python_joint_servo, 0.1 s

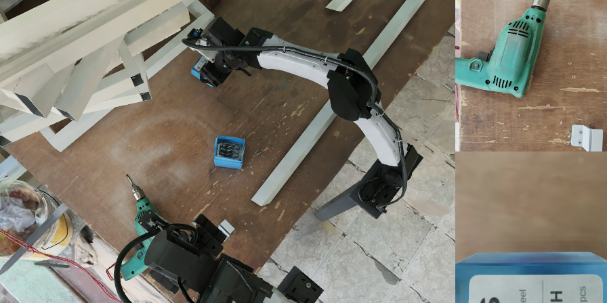R joints 9 135 114 -40 -5 4, 565 -130 64, 46 16 -87, 13 -98 -12, 59. L joints 12 77 100 -84 7 11, 280 270 318, 50 -1 -87, -1 -100 1, 92. Camera 182 244 1135, 17 -21 -96, -76 -65 0
right.servo_j([0.149, 2.357, 1.989, -0.706, -0.087, 0.068])
right.gripper.move(0.059)
left.servo_j([0.210, 1.349, 1.745, -1.464, 0.124, 0.187])
left.gripper.move(0.092)

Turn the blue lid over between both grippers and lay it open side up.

right.servo_j([0.131, 2.318, 1.963, -0.711, -0.125, 0.076])
right.gripper.move(0.053)
